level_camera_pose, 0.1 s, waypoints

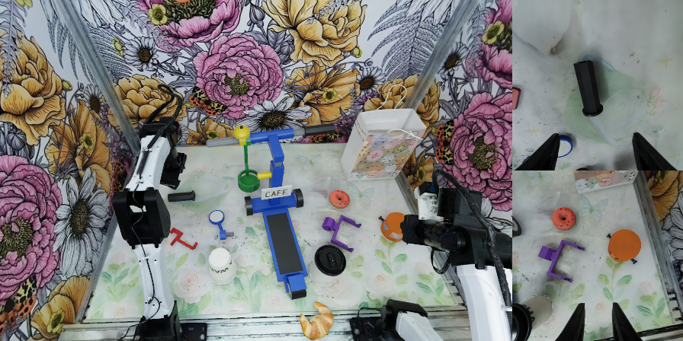R 407 622 325, 8 81 58, 99 1 -14, 26. L -280 722 564, -8 99 14, 9 -13 99, 70. Camera 860, 0 77 64, 100 0 0
R602655331508581558599501486026 L430680391492599514509487599070

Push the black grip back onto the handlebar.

R602656331508582557599500486027 L429685389497600508504492600070
